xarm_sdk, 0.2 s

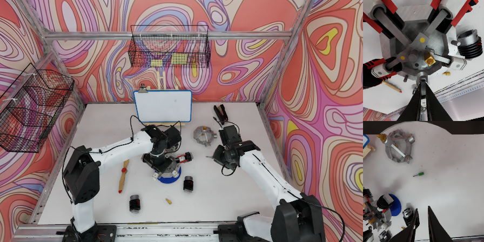R 270 -233 127, 35 11 -93, -45 -85 -27, 16. L 234 36 109, -4 2 -100, -61 -79 1, 7. Camera -124 -58 881, 64 0 -77, -1 -100 0
right.set_servo_cartesian([269.7, -232.9, 126.9, -164.0, -14.7, -31.8])
right.set_gripper_position(153)
left.set_servo_cartesian([234.0, 36.4, 109.5, 179.7, 2.5, -37.9])
left.set_gripper_position(72)

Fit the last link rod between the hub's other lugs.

right.set_servo_cartesian([269.7, -232.9, 126.9, -163.9, -14.7, -31.8])
right.set_gripper_position(149)
left.set_servo_cartesian([236.5, 36.5, 107.6, 179.2, 2.6, -37.2])
left.set_gripper_position(0)
